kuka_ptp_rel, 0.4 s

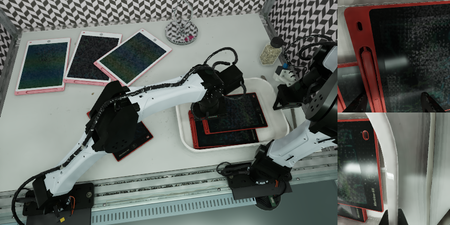R joints -39 90 57 -63 -11 -39, 198 -420 62, 2 22 -97, -1 -97 -23, 7. L joints -67 143 127 -61 1 -63, 205 -192 32, 5 -20 -98, -7 -98 20, 58. Camera -109 -5 704, 46 -6 -89, -13 -99 0

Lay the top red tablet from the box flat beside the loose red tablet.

R: PTP_REL {A1 0.01, A2 -0.08, A3 -0.07, A4 0.05, A5 -0.05, A6 0.30}
R: GRIP(0.0)
L: PTP_REL {A1 -0.36, A2 3.87, A3 8.00, A4 -2.28, A5 4.47, A6 4.68}
L: GRIP(87.9)
